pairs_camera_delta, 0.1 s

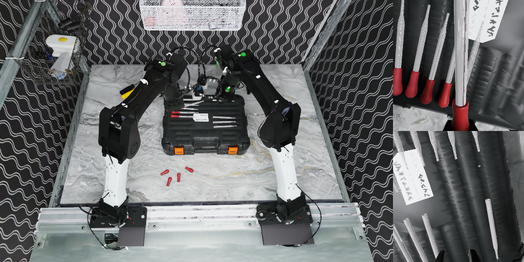R 96 -127 973, -21 41 89, 26 -85 45, 20. L -77 -94 954, 12 38 92, 23 89 -40, 10. Camera 944, 2 -48 -88

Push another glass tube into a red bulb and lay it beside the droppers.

R: position x=+22 y=-23 z=+31 rotation rx=+8.2 ry=+5.2 rz=-11.4 grip=+1 | L: position x=-17 y=+27 z=-3 rotation rx=-4.4 ry=-1.3 rz=+13.5 grip=-10
